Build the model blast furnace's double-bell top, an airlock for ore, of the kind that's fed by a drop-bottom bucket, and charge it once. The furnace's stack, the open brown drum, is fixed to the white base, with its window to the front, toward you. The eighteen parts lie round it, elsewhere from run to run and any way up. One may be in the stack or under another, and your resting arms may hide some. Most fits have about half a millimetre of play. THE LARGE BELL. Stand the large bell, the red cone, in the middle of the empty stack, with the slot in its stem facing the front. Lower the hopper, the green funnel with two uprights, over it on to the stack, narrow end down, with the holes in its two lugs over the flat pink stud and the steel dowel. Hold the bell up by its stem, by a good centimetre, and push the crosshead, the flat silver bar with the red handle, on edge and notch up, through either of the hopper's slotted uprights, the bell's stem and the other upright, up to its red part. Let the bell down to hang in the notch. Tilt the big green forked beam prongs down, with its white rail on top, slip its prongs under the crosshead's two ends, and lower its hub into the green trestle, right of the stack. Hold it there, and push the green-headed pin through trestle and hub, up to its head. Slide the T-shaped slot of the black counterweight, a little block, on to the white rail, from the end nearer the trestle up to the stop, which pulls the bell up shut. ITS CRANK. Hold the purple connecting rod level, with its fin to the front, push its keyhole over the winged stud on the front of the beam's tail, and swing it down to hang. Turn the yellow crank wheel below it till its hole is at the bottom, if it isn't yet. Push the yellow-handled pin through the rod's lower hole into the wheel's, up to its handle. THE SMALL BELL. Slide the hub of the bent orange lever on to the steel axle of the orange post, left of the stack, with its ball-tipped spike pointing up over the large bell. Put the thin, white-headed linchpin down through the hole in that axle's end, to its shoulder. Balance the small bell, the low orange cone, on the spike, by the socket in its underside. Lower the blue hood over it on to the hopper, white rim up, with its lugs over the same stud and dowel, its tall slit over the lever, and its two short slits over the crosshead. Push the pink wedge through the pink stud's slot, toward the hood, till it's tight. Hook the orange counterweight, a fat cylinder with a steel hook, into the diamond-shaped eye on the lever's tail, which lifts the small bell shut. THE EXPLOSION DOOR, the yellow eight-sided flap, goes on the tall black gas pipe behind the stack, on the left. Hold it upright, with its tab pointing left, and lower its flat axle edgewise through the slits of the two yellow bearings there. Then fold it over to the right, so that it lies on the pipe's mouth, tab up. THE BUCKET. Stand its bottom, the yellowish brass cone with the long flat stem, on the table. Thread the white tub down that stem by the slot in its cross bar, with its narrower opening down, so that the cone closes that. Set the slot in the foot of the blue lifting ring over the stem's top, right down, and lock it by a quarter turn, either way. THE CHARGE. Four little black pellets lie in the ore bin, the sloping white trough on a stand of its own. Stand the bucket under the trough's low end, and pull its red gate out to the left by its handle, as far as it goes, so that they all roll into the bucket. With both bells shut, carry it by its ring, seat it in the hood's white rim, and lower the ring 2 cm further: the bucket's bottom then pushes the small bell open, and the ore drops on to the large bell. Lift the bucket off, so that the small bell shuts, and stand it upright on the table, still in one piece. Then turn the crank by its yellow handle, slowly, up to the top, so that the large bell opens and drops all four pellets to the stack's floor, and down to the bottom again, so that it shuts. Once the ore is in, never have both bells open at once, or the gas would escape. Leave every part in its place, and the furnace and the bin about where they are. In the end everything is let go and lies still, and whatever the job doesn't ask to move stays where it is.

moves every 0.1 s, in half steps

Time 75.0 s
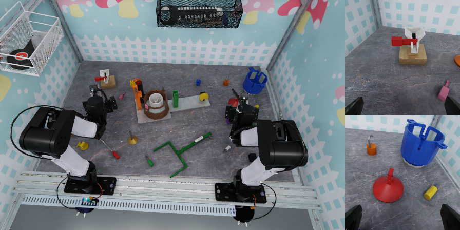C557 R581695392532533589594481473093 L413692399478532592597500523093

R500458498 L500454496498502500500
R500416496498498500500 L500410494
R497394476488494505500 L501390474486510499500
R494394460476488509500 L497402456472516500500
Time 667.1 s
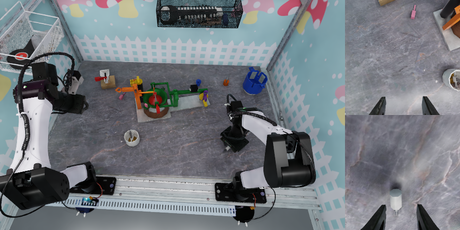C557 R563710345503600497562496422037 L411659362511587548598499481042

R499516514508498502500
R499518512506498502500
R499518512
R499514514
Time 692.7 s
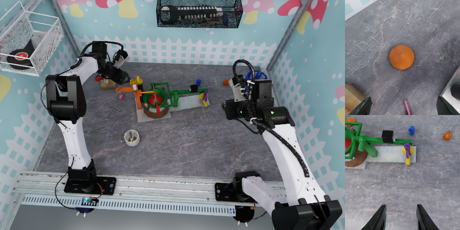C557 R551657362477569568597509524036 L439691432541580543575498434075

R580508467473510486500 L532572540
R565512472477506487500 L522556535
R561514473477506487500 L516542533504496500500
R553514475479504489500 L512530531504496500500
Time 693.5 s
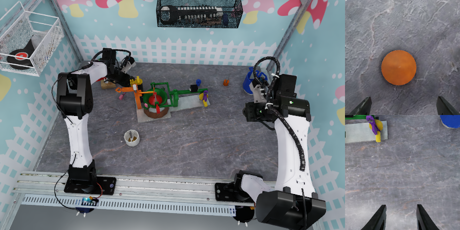C557 R569658356492582556599503510036 L443702437540581543576497435075

R526504493492500494500 L505504522
R524504495492500494500 L505504520
R520502497494500496500 L505506516
R522502499494502496500 L505506514
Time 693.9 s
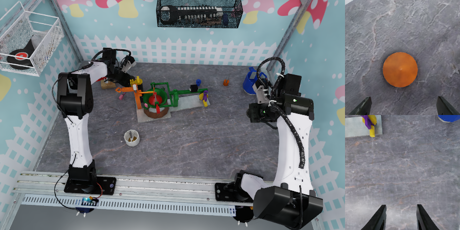C557 R573659355494584553600501509036 L444702437540580544576497435075

R522502499494502496500 L505506514
R520502499494502496500 L505506514
R518502501494502496500 L505506514
R514502501 L505506514
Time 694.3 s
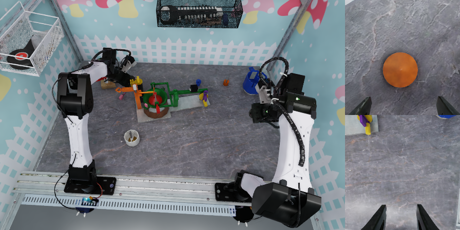C557 R575659354495585552600501508036 L444702438540580544576497435075

R510502503 L505506514
R510502503 L505506514
R510502503 L505506514
R510502503 L505506510
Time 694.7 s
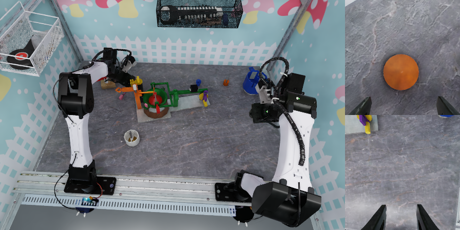C557 R575659354495586551600501508036 L444703439540580544576497435075

R510502503 L502504506
R508502506 L498500504
R508502506 L498498504
R508500504
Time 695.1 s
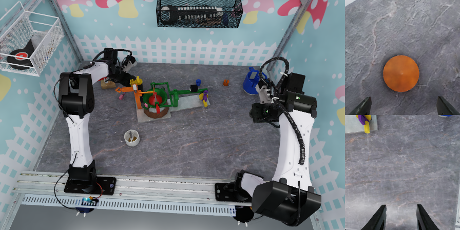C557 R575659354496586551600501508036 L444703439540580544576498435075

R506500504
R506500504
R506500504
R506500504
R506500504
R506500504
R506500504
R506500504
R504500502
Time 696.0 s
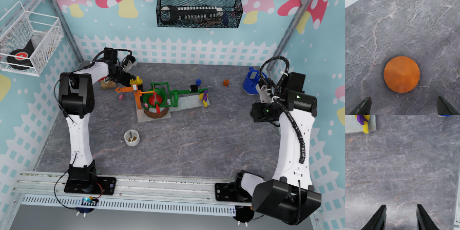C557 R576659354496586550600500507036 L444703439540580544576498435075

hold
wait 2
L507516510
L513528519
L517534523500498500500
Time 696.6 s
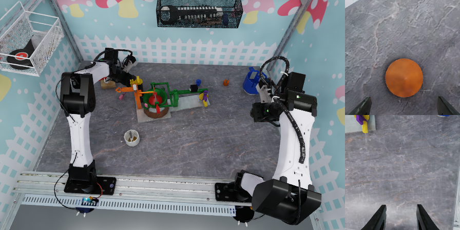C557 R576659354497586550600500507036 L445705441540580545577498436075

L519534519
L519522515
L517512515
L513506513
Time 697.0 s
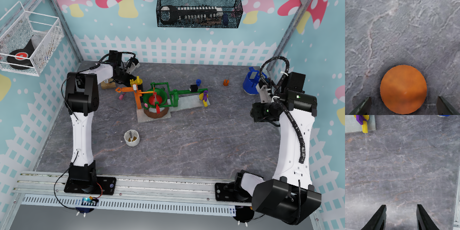C557 R576659354497586550600500507036 L447710443539581544577497436075

L511508511
L511510509
L513512509
L512514507
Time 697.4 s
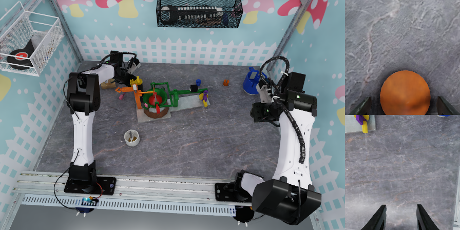C557 R576659354497586550600500507036 L448712445539580545577498437075

L512510505
L508504504
L506500504
L506500502
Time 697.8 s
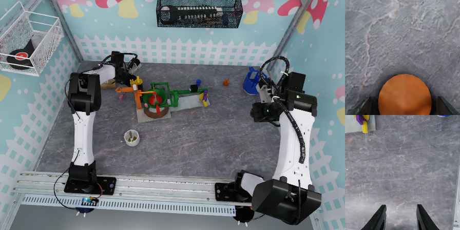C557 R576659354497586550600500507036 L448713446539580545577498436075

L506502500
L506502500
L506502500
L506502500
L506502498
L506500500
L504500500
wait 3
L504502498500500500460
L504502498500500500460
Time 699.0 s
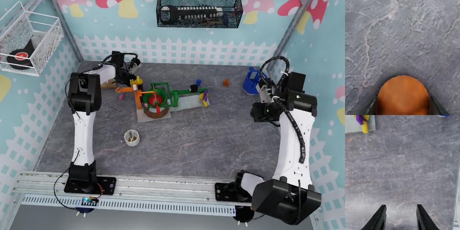C557 R576659354497586550600500507036 L449713446539580545577498436058

L502502498500500500460
L502502498500502500460
L502502498500502500460
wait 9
L502478498
L502454498
